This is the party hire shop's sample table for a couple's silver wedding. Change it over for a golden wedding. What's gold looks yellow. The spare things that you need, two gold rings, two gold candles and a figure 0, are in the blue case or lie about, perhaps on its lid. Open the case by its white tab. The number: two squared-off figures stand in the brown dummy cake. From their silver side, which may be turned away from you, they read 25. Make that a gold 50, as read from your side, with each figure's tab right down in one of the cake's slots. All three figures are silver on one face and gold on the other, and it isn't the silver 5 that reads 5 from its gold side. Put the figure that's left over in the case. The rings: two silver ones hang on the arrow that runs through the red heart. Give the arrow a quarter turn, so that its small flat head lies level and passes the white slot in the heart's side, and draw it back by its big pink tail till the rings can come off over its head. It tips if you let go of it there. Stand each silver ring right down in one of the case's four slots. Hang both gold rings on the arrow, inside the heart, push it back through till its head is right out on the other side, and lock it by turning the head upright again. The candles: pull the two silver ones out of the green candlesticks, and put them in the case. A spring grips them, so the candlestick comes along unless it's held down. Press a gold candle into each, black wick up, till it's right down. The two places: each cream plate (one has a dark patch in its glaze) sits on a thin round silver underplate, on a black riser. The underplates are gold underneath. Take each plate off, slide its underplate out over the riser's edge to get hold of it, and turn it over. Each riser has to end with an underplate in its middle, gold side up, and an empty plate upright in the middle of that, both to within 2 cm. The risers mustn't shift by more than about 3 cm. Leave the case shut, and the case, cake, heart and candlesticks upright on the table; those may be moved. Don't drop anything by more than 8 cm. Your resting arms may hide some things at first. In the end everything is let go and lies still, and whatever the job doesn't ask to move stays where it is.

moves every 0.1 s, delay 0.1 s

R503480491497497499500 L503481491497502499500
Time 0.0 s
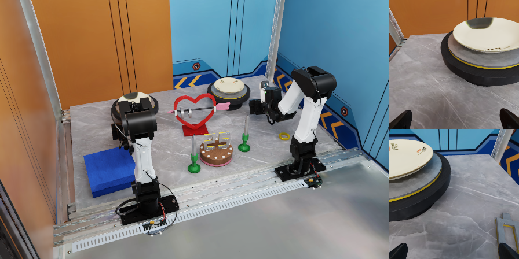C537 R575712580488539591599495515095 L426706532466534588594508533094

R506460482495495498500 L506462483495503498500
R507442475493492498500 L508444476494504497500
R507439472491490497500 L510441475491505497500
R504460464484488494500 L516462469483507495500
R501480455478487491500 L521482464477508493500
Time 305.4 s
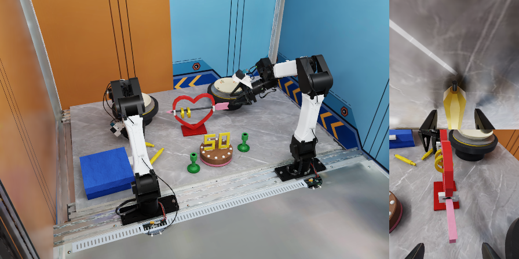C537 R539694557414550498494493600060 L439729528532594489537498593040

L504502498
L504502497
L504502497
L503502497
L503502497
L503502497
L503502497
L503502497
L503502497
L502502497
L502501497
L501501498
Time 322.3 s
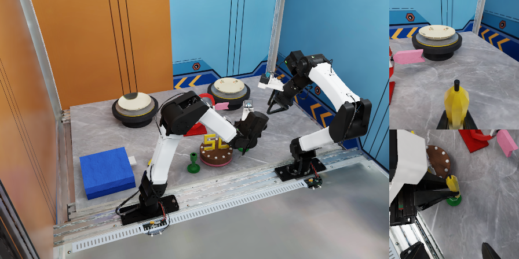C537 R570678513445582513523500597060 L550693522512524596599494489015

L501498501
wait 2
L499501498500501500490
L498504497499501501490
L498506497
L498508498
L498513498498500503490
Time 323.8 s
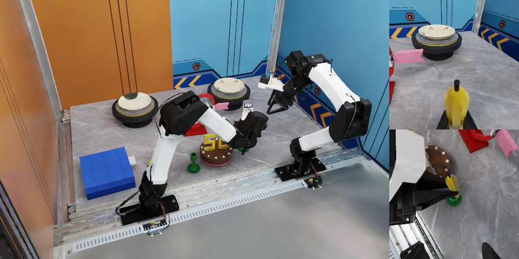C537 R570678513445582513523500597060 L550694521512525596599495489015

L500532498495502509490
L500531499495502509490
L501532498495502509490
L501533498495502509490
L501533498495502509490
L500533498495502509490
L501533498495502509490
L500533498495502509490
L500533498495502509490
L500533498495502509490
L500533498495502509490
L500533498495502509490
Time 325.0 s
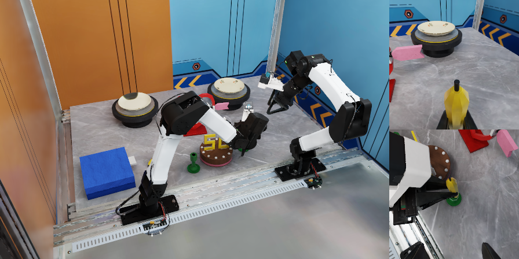C537 R570678513445582513523500597060 L550695521512526596599496488015

L500532497495502510490
L500532496494502510490
L499532496494503510490
L498532496493503511490
L497532496493503511490
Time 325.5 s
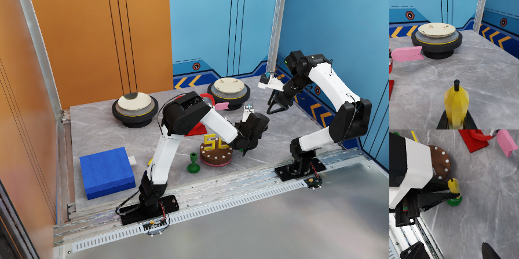C537 R570678513445582513523500597060 L551695522511525596599495490015

L498532495493503511490
L499523497492497510490
L500514499491491509490
L500505501491486507490
L497498501492483506490
L483486497496481503490
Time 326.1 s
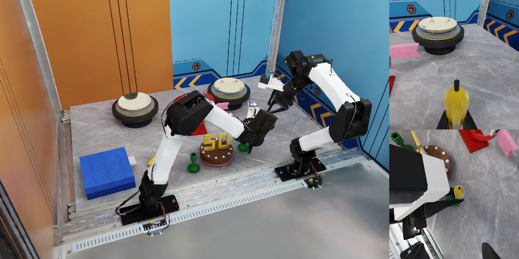C537 R570678513445582513523500597060 L555696523503534594600499497015

L471475494499481501490
L451473489503485497490
L440469486505488494490
L471474497507491491490
L512480511509493489490
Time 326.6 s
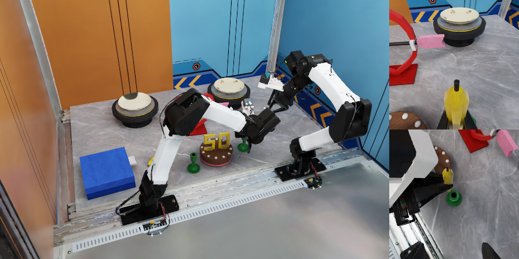C537 R570678513445582513523500597060 L543693518492538592600499510015

L525495514508494493490
L518508507505496499490
L504506500504497501490
L501495500505497500490
L499490501505497499490
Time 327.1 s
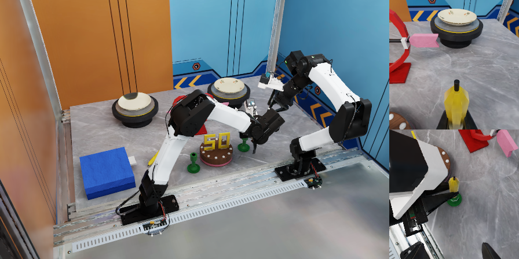C537 R570678513445582513523500597060 L550696521491537592599496511015

L499490502505496499490
L499490502505496499490
L499490502505496499490
L498490502505497499490
L498490502505497499490
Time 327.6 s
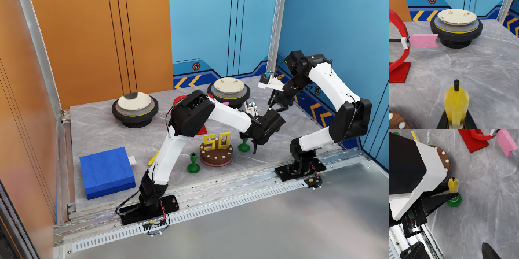C537 R570678513445582513523500597060 L550696521491537592599495511015

L498490502505497499490
L498490502505497499490
L498490502505497499490
L498490502505497499490
L498491502504497499490
L499493502503498500490
L500495501
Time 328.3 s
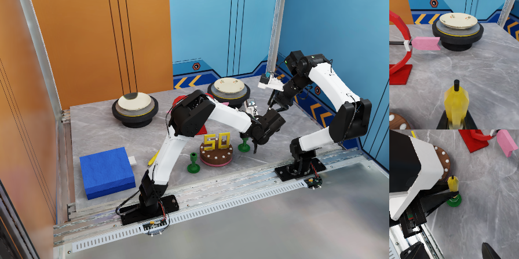C537 R570678513445582513523500597060 L549695521489535593599495513015

L500495501
L501496501
L501496501
L501496501
L501496501
L501496501
L501497501
L501498501
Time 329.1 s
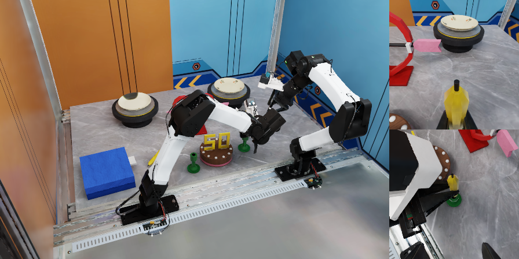C537 R570678513445582513523500597060 L549694521489534594599494514015

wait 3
L500500498
L500501496
L500503496
L500505497500501501490
L499509499499500502490
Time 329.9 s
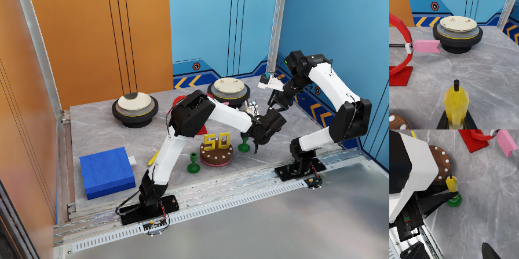C537 R570678513445582513523500597060 L550694520490533594599494513015

L499513500499500503490
L499516500498500504490
L499517500498500504490
L499515499497501504490
L500515498496502503490
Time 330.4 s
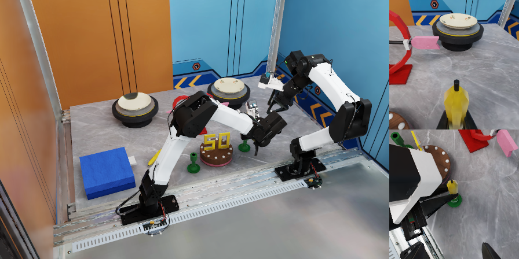C537 R570678513445582513523500597060 L550697520488533594599497513015

L500515498495502503490
L501517497495502504490
L501519497494503504490
L502519497493503504490
L502520496493504504490
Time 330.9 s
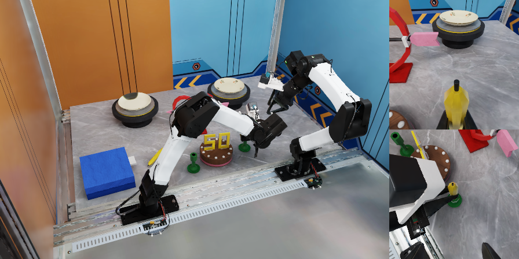C537 R570678513445582513523500597060 L550699520488534593599499513015

L502520496493504504490
L502520496493503503490
L502520496493503503490
L501519496493503503490
L501518496493503503490
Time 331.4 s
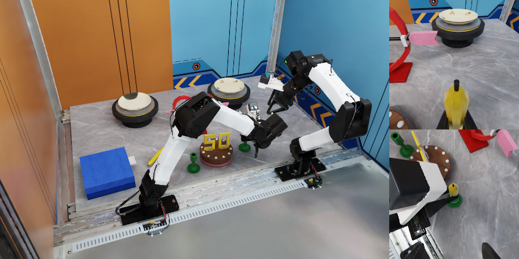C537 R570678513445582513523500597060 L551700520488535593599500513015

L500515496494503502490
L500513497495503502490
L500513497495503502490
L500513497495502502490
L500513497495502502490
L500513497495502502490
L500513497495503502490
L500513497495502502490
L500513497495502502490
L500513497495502502490
L500513497495503502490
L500513497495502502490
L500513497495502502490
L500513497495502502490
L500513497495502502490
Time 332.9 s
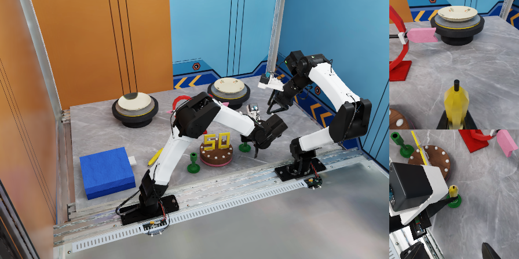C537 R570678513445582513523500597060 L551701520488536593599500512015

L500513497495502502490
L500512497496502502490
L500511497496502501490
L500511497496502502490
L500512497496502502490
L500512497496502502490
L500505499498501501490
L500499500500500500490
L501500500500500500518
L501500500499500500518
L501500500500500500515
L500497500
L500495501
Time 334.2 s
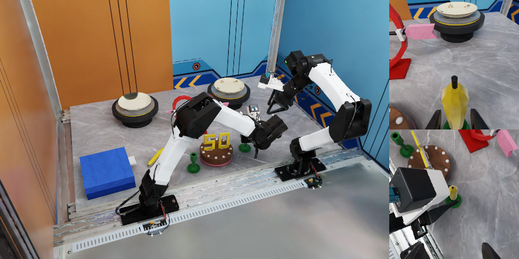C537 R570678513445582513523500597060 L551702520488538592599502512032

L500494501
L500494501
L500494501
L502485487502503497500
L505475473503506496500
L485472470502506496500
L465466475503505494500
L444466487502502494500
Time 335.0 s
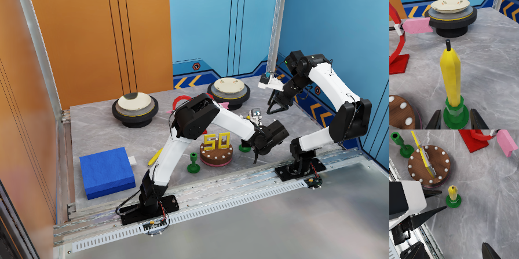C537 R570678513445582513523500597060 L549701510495539592600504504032

L435469496502501494500
L434476498500502496500
L434481496499504497500
L436485495497506498500
L437488494496508499500
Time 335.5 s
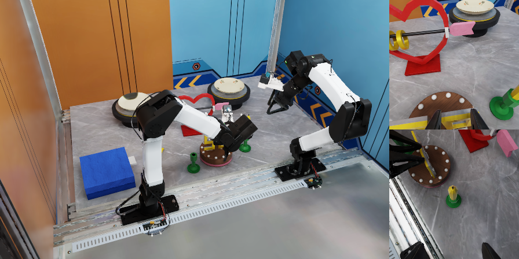C537 R570678513445582513523500597060 L520696508497543590600503502032

L438493494495509501505
L439499493494511503505
L443506492492513504505
L445512491490515506500
L452517490489516507500
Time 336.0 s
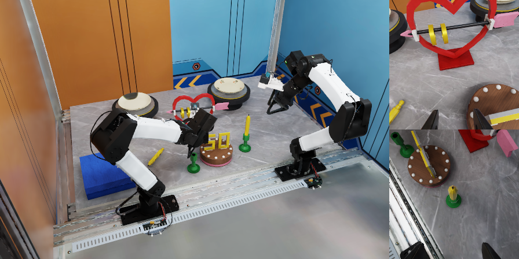C537 R570678513445582513523500597060 L491696507502552585600503496039

L458521489489517507500
L465524488488518507500
L469524489489519507500
L473524489490520506500
L474525490491521505500
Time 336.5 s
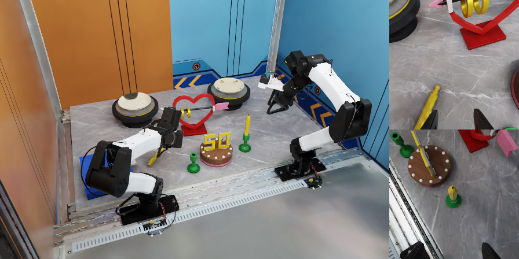C537 R570678513445582513523500597060 L469706504505568573599509485039

L476525490492521505500
L478525492493522504500
L484522494495522504500
L488520496496520504500
L495513498500518503500
